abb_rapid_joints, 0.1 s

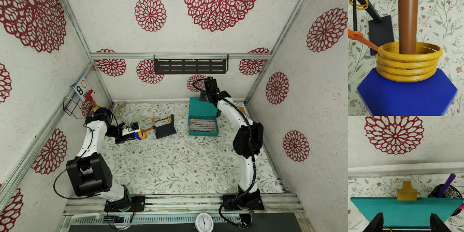R joints 16 125 120 -38 15 14, 581 -167 241, 78 -4 -62, -5 -100 0, 54. L joints 15 88 74 -71 38 95, 299 279 195, 24 -56 -79, -97 -17 -17, 19. Camera -127 54 885, 64 -1 -77, -1 -100 0
T_ROB_R: MoveAbsJ [16.4,124.6,119.9,-38.3,15.2,14.3], vmax, fine, tool0;
T_ROB_R: g_MoveTo 54.4;
T_ROB_L: MoveAbsJ [14.8,87.6,74.3,-70.8,37.7,95.3], vmax, fine, tool0;
T_ROB_L: g_MoveTo 19.0;

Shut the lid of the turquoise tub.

T_ROB_R: MoveAbsJ [16.3,125.5,120.6,-38.2,15.1,14.2], vmax, fine, tool0;
T_ROB_R: g_MoveTo 54.8;
T_ROB_L: g_MoveTo 0.0;
